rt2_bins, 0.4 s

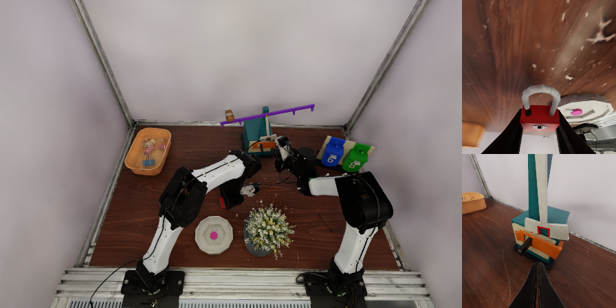R 484 -134 115, 82 49 -30, 54 -84 11, 0. L 275 67 51, -8 24 -97, -95 -32 0, 44. Camera -147 63 894, 62 -1 -79, 0 -100 2

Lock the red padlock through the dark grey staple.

0 128 128 128 128 128 128 255 129 128 128 128 128 128 255
